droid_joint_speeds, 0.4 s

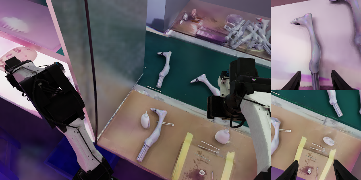R joints 19 88 82 -64 -1 -3, 327 -74 194, 33 14 -93, 38 -93 0, 65. L joints 72 105 77 -47 27 74, 195 534 92, 50 6 -86, -7 -99 -12, 56. Camera -161 -20 809, 56 29 -77, 46 -89 0

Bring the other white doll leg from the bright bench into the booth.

[0.00, 0.00, 0.00, 0.00, 0.00, 0.00, 0.30, -0.17, 0.25, -0.13, 0.45, -0.04, -0.17, 0.40]
